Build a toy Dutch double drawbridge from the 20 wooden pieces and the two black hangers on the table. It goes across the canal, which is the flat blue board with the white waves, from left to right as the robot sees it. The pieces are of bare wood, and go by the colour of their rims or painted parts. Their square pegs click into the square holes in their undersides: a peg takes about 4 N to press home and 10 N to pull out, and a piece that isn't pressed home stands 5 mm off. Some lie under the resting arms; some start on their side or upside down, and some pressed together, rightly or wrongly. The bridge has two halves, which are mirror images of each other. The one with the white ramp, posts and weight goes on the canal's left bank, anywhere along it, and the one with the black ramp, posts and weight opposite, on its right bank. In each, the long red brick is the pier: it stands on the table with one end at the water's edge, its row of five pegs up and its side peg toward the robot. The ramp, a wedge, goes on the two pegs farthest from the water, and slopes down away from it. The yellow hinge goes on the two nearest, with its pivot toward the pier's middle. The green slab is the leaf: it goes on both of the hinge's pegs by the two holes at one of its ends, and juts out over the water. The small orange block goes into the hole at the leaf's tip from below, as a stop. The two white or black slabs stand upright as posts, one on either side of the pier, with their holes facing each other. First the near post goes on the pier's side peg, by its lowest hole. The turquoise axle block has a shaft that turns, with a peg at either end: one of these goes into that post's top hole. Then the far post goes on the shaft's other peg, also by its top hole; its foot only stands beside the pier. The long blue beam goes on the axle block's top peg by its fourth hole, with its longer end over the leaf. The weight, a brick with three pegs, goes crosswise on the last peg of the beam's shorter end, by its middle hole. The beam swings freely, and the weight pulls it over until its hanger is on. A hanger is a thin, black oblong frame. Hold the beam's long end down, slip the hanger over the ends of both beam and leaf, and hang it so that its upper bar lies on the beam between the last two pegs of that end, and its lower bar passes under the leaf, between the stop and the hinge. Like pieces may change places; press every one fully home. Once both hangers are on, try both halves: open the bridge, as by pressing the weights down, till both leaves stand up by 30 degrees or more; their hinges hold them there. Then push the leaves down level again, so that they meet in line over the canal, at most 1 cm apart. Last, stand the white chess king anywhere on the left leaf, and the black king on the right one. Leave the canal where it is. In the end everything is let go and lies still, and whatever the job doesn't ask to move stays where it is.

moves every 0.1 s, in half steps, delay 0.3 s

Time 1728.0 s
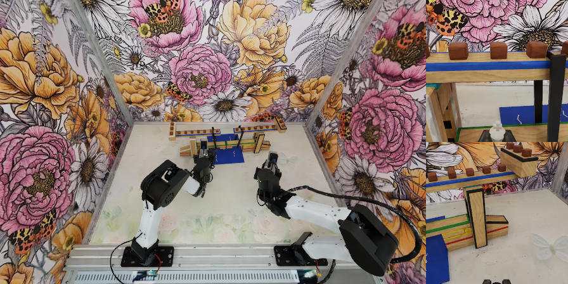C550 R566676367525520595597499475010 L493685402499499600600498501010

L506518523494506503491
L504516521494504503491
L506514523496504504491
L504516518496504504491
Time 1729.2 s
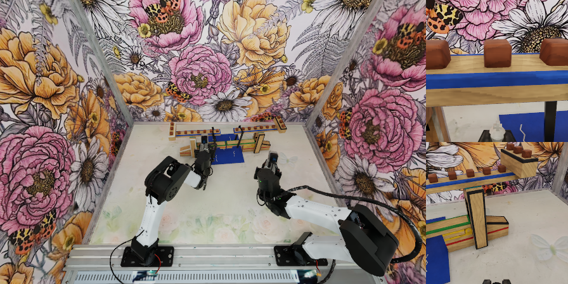C550 R566676367525520595597499475010 L493688409500501600600499500010

L501504504
L501504504
L501504504
L501504504
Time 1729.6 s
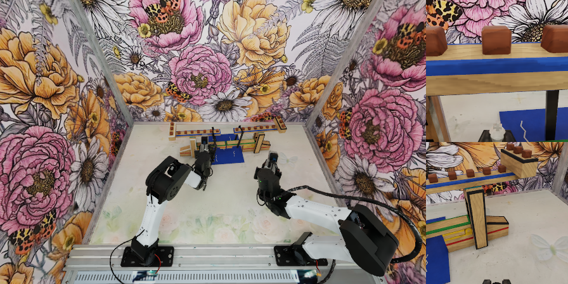C550 R566676367525520595597499475010 L493690409500501600600500500010

L500504503
L500504503
L499504501
L499504501
L500504500
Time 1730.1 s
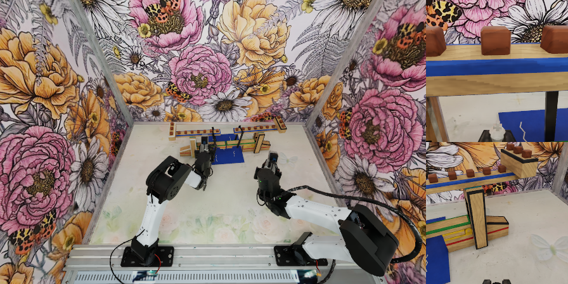C550 R566676367525520595597499475010 L493690409500501600600499500010

L500504500
L499504501
L500504500
L500504500
L500504500
L500504500
L500504500
L500504500
L500504500
L500504500
L500504500
L500504500
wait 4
L500504500499500501515
L500504500499500501515
L500504500499500501513
hold
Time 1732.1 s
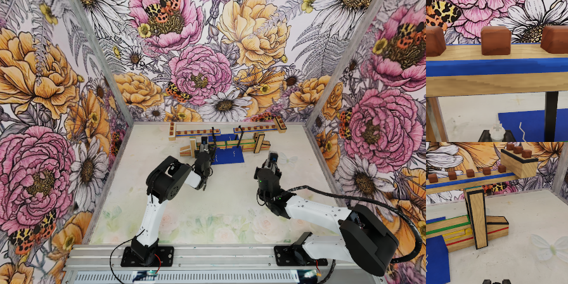C550 R566676367525520595597499475010 L494690410500501600600499500011

L499494501
L499494501
L497492494
L499488487
